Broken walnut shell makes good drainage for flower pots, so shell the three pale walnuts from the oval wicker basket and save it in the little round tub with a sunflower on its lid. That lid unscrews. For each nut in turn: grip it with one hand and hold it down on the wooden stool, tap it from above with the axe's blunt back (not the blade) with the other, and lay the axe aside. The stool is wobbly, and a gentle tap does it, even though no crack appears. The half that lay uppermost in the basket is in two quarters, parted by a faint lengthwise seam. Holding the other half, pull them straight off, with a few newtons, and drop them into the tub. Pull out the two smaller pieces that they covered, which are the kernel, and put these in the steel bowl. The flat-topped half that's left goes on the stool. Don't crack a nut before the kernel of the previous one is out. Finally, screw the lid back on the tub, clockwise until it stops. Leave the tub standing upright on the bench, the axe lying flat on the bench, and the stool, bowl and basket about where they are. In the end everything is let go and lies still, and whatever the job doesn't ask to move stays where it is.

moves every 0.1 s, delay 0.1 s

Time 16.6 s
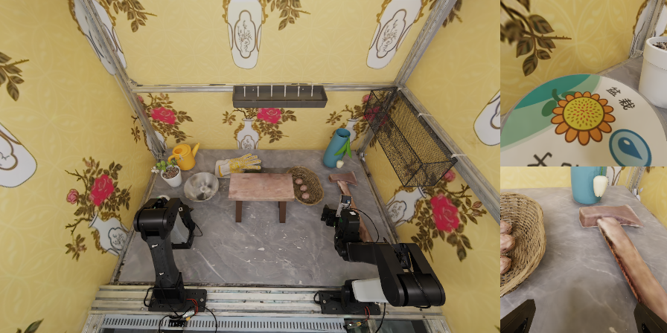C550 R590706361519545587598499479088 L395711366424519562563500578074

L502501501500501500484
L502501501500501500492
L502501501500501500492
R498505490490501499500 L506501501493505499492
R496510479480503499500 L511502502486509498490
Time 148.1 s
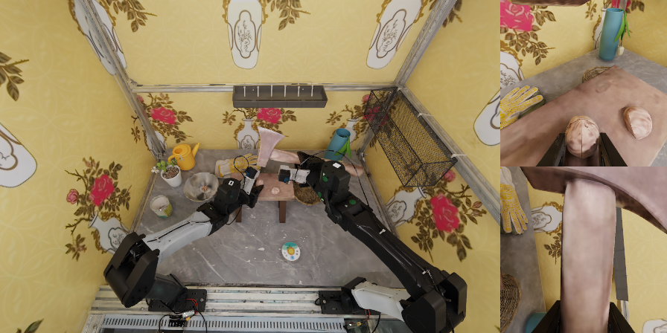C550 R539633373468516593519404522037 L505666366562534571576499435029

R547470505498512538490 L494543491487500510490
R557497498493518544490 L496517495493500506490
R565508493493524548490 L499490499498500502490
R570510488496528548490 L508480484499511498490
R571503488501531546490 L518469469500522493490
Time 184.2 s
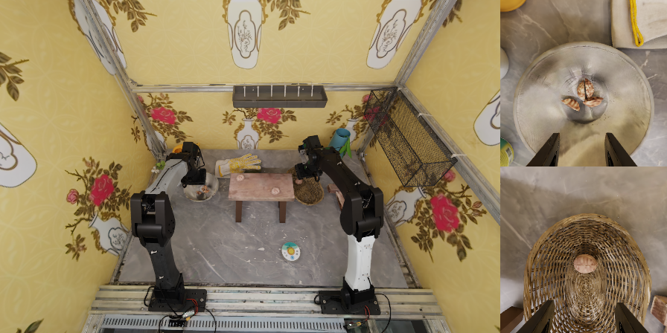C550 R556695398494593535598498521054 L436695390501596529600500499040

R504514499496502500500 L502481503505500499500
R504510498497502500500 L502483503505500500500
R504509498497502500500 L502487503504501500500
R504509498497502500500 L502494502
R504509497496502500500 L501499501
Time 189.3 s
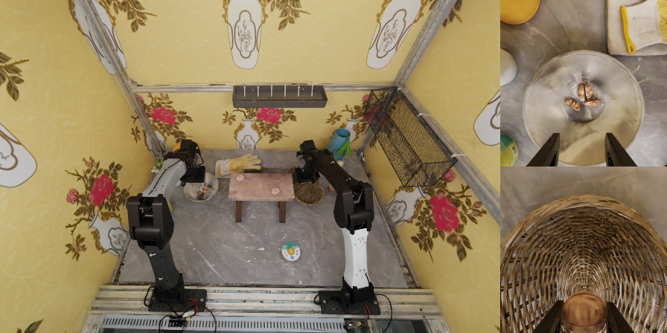C550 R557703397496597526598499519037 L436690390501594534600499499040

R486412447508496502500
R480429437505495502500
R478444433503495502500
R476456429502495502500
R474461428503495503500
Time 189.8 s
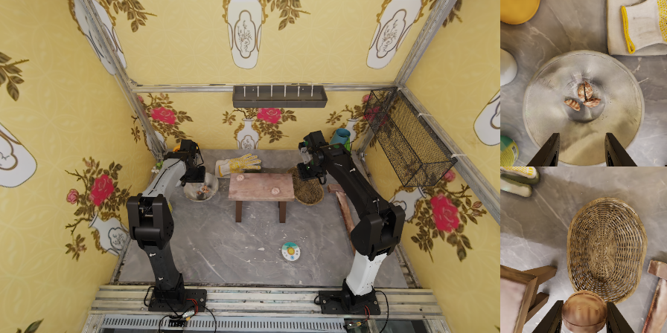C550 R550671378490593536597500525037 L436690390501594534600499499040

R469468429503494504500
R464475430503493505500
R455489437503492505500
R448500444504492506500
R442515454503492505500
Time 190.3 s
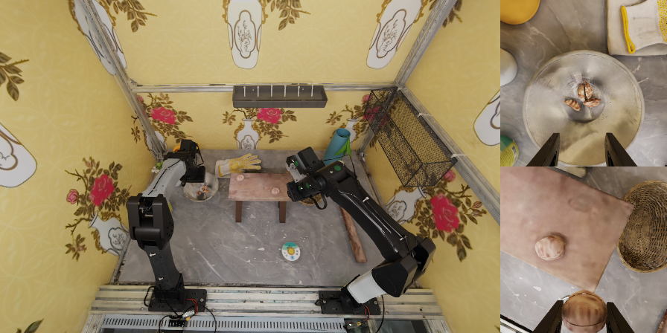C550 R532662350480591537592504538037 L436690390501594534600499499040

R439523463504492505500
R439532471504493505500
R440539474504493504500
R443549477503494503500
R446554478503495502500
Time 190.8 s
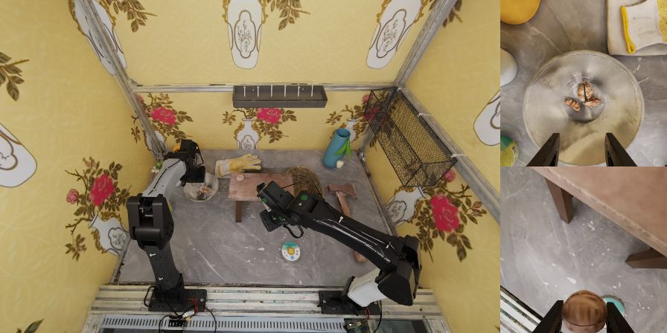C550 R508676332474591532585506553037 L436690390501594534600499499040

R454559478503495501500
R460561478503495500500
R473557480503496499500
R482553483503497499500
R491539490503498500500
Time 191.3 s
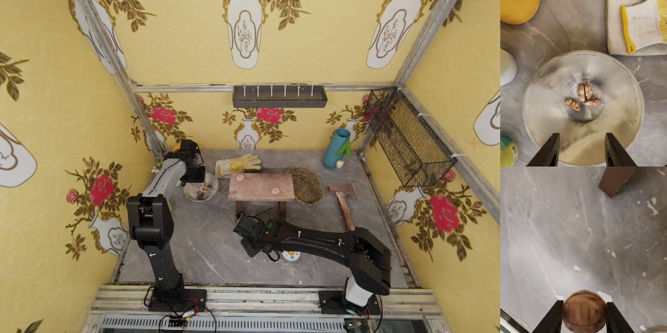C550 R495704320478594526579502561037 L436690390501594534600499499040

R495529496503499501500
R499521500502500500500
R503519499502500498500
R503514499
R503508499
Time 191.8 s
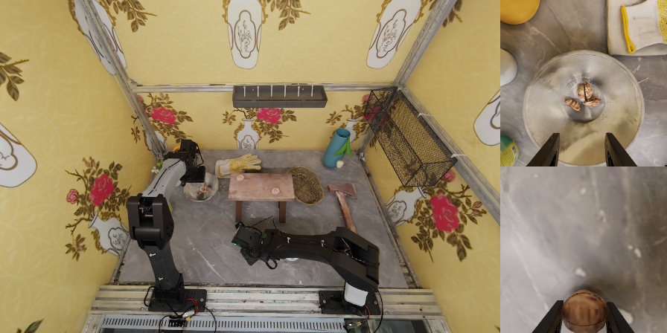C550 R495716318480595525579500562037 L436690390501594534600499499040

R501503499
R502504499
R502504499
R502504499
R502504498
R503504498
R503504498
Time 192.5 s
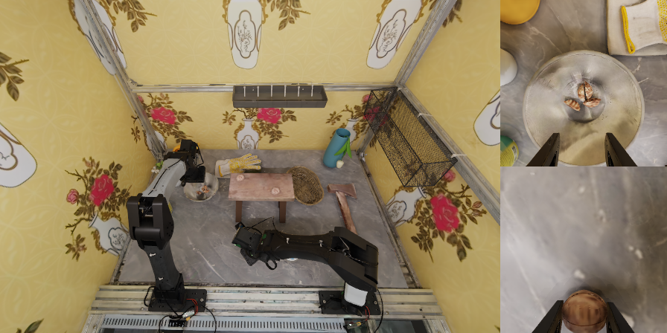C550 R494716318480594526579500562037 L436690390501594534600499499040

R503504498
R503503498
R503504498
R503503498
R503503498
R503503498
R503504498
R503503498
R503503498
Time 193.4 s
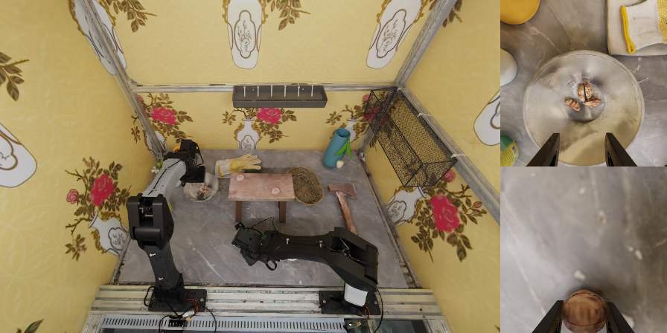C550 R494716318480594527579499562037 L436690390501594534600499499040

R503503498
R503503498
R503503498
R503503498
R503503498
R503503498
R503503498
R503503498499500499517
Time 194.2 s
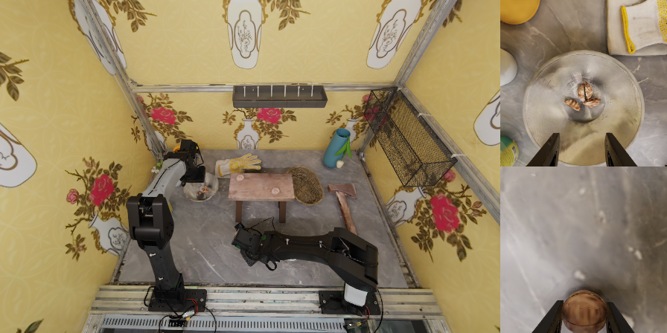C550 R494716318480594528579498562037 L436690390501594534600499499040

R503503498499500499517
R502502498499500500510
R498498500
R501484499499500499500 L503497484497502501500
R504471498499500497500 L505493467494504503500
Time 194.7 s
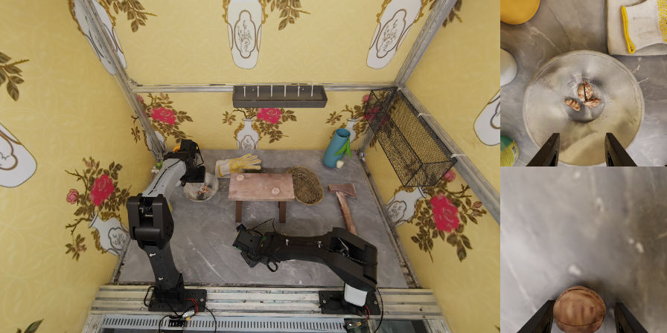C550 R496719317482595527579497562053 L436690390501594534600499499040

R507457501500499499500 L513487446492510505500
R508446505501499503500 L522480434493515507500
R526439511504500507500 L530478430495519508500
R541437516505500508500 L532481429495521508500
R561446519507503507500 L534487431496522507500
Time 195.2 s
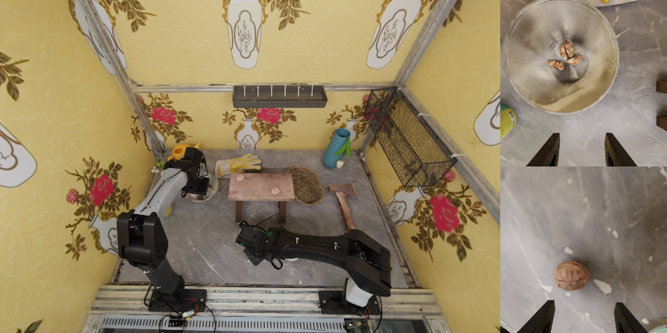C550 R502706317483595528579496561053 L444685369501596528598504483040

R571457517507503505500 L534491431496523506500
R576470515507504502505 L538495433496524505500
R575476515507505501505 L541495436497525504500
R573481518507507501506 L546499440494524502500
R571484520507508500500 L549503443492521501500
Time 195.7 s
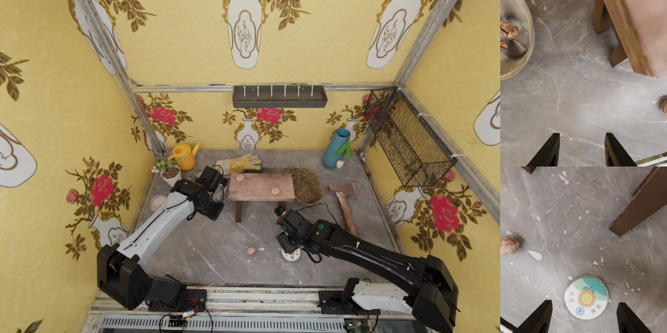C550 R529693324481591537585496552057 L460680345506597526588507454040

R567486525505509500500 L553510449488517502500
R564487528504509500500 L556515452485514503500
R562488534504509502500 L556524461483511506500
R560489537504509503500 L557529470484508507500
R560490540506509505500 L544532482489505506500
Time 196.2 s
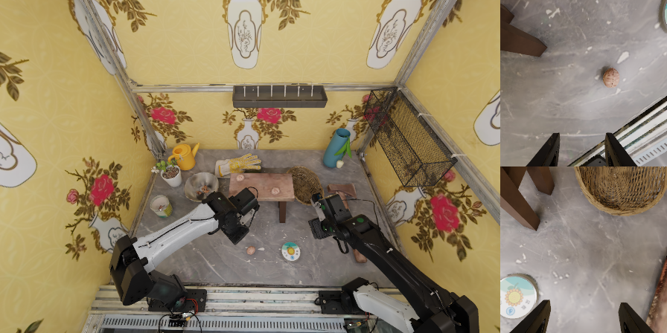C550 R564690336495589545596492526061 L485685323507599509568502427040

R559490545508508506500 L533533491493503504500
R561489545511508506500 L515527495496500502500
R562487546514508506500 L504522497497499502500
R552491540514507504500 L498516496497499502500
R542496535513506502500 L497511496497499503500
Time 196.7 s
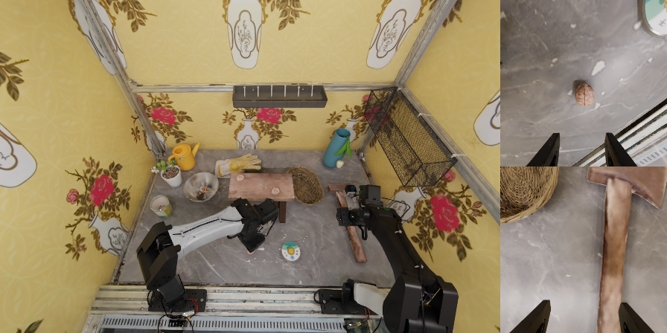C550 R591695345501590543600497503061 L495696319502600502564500423040

R521500526509502501500 L498507497498499502500
R506504519506498501500 L498507497498499502500
R499499514505497501500 L498507497497499502500
R498495510505497501500 L497506496497499503500
R499491509506497501500 L497506496497499503500
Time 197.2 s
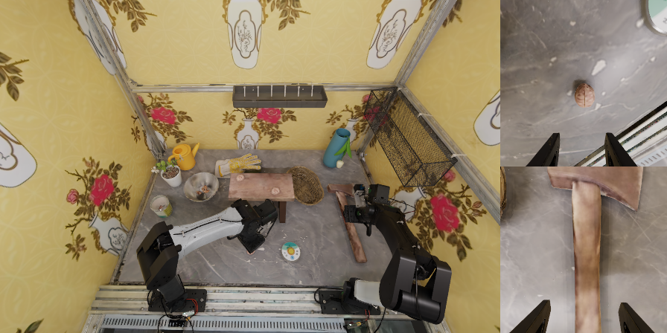C550 R602701351503590544600499495061 L495697319502600502564500423040

R499489509506497501500 L497506496497499503500
R499490508505497501500 L498506497497499503500
R498490508505497501500 L498506497497499503500
R499490508505498501500 L498506497498499502500
R499490508505498501500 L498505497498499502500
R499490508505498501500 L498505497498499502500
R499490508505498501500 L497505497497499503500
R499490508505498501500 L497505496497499503500
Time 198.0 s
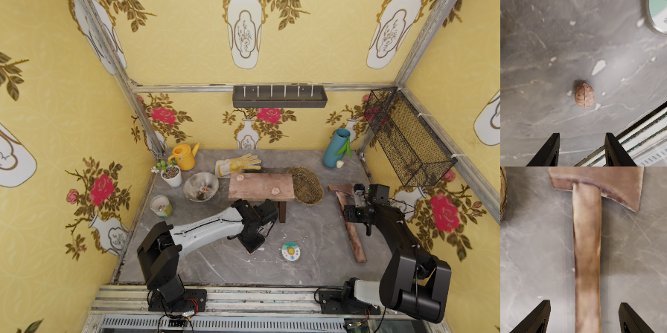C550 R602701351503589545600499495061 L495697319502600502564500423040

R499490507505498500500 L497505497498499502500
R500491506504498500500 L498505497498499502500
R500492505503499499500 L498505497498499502500
R501492504503499499500 L497505497497499503500
R501492504503499499500 L497505496497499503500
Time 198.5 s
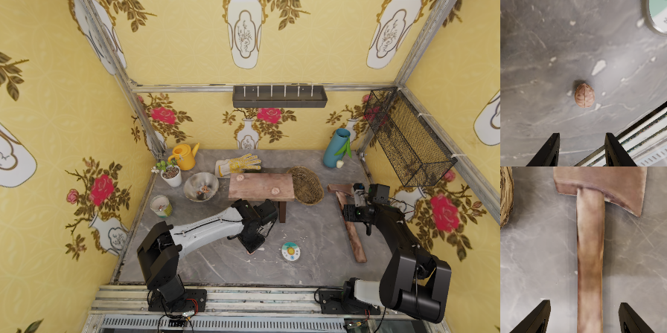C550 R601701352501589546600500497061 L495697319502600502564500423040

R502492504503499499500 L497505497497499503500
R501492504503499499500 L498505497498499502500
R501492504 L498505497498499502500
R501492504 L498505497498499502500
R501493504 L497505497498499502500
R501493504 L497505496497499503500
R501493503 L497505497498499502500
R501493503 L498504497498499502500
R501493503 L498504497
R505503518506502499500 L505515501499499500500
R510513534509504498500 L511525506501498497500
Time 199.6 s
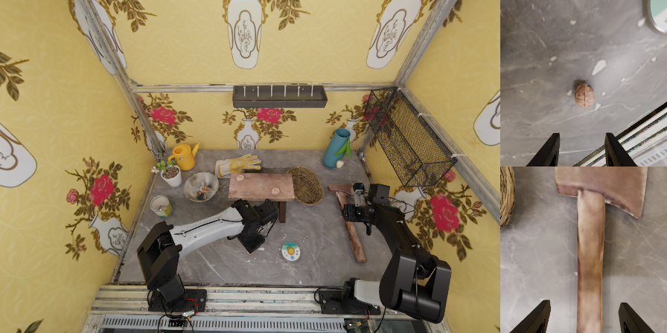C550 R601701353502588547600500498061 L495697319502600502565500424040

R510523535507504498500 L510534505
R508529529504504499500 L507536503500499499500
R504527520502503499500 L505531501
R502524517502502499500 L504527500499499500500
R500526509499502499500 L499523497498499502500
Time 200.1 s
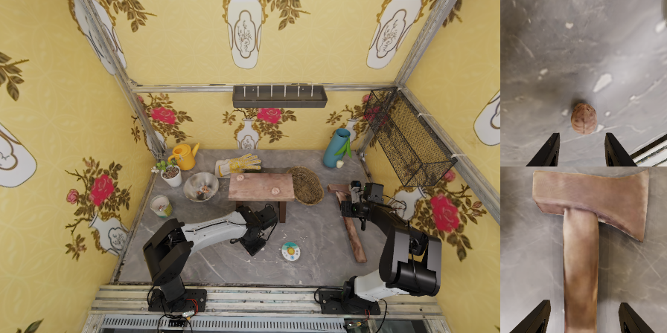C550 R604710363503586551600499496061 L496708320502600502565500424040

R498528503496502500500 L496522495497499503500
R499520499496502500500 L495516495497500503500
R500512499498502500500 L497511496498500502500
R501505499499502499491 L499506497
R501504498499502499491 L499505497
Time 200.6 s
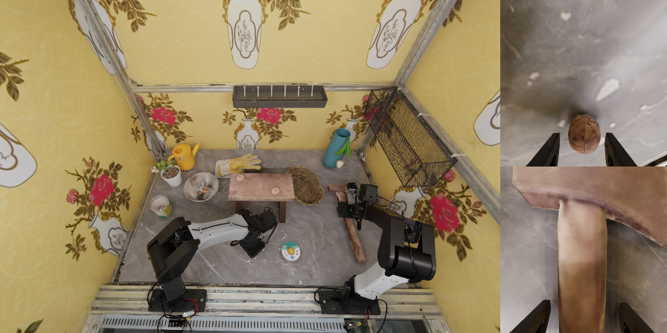C550 R603717365502587549600500496059 L496714319501600501566500425040

R500504497499502499482 L498505497
R500505497498502499482 L497505496498500502500
R500505497498502499482 L497505496498500502500
R502505496498503499482 L497505496498500502500
R502504496498503499491 L497505496498500502500
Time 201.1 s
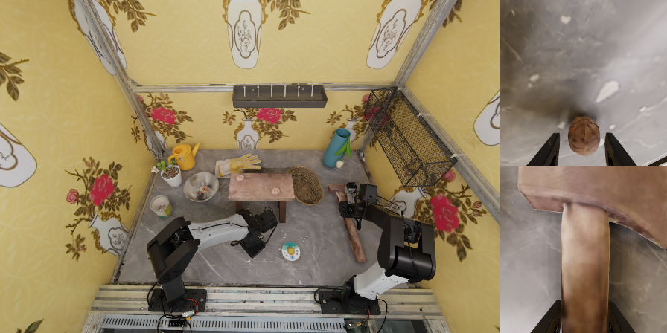C550 R603717365501587550600500497038 L496714319502600502566500425040

R502505496498503499491 L497505496498500502500
R502503497499502499491 L498505496498500502500
R503502497 L499504497
R503502497 L499502498
R503502497
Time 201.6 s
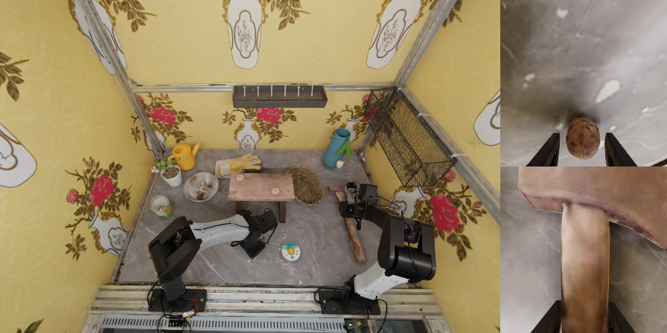C550 R603717365501587550600500497038 L496715319500600501566500424040

R503502497
R503502497
R503502497
R502502497
R502502497
R502502497
R502502497
R502502497
R502502497
R502502497
R502502498
R502502498
R501502498
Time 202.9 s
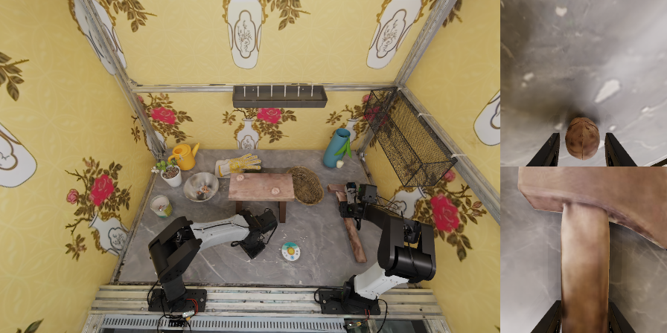C550 R603717365502587550600500497038 L495715318500600500566500425040

R501502498
R502502498
R502502498
R501502498
R501502498
R501502498
R501502498
R501502498
R501502498
R501502498
R501502498 L500500500500500500491
R501502498 L501500501500500500491
R501502498 L501500500500500500482
R500502498 L500500500500500500482
R500502498 L501500501500500500482
R500502498 L501500501500500500491
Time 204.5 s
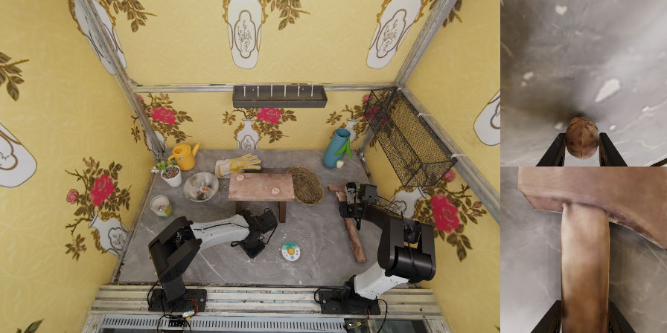C550 R603717365502587550600499497038 L495715318500600500566500425029

R500502498 L501500500500500500491
R500502498 L503486504502501499491
R500502498 L505472507505503498490
R500502498 L516450515513505489490
R500502498 L528429525523507479490
